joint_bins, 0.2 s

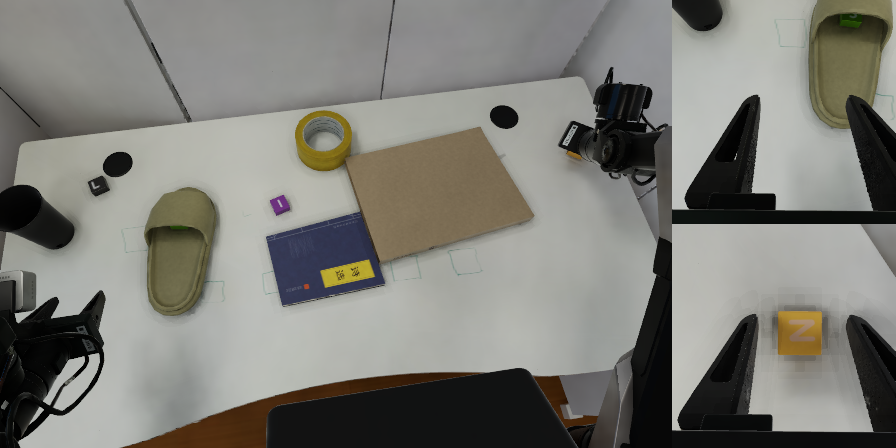R joints -18 137 -84 -7 -9 15, 510 -529 36, 52 -37 -77, -58 -82 0, 59. L joints 6 73 -21 -18 -5 3, 288 346 189, 76 0 -65, 0 -100 0, 59. Camera 109 23 770, 38 -6 -92, -15 -99 0

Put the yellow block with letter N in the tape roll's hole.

128 132 131 122 127 128 115 128 128 128 128 128 128 157
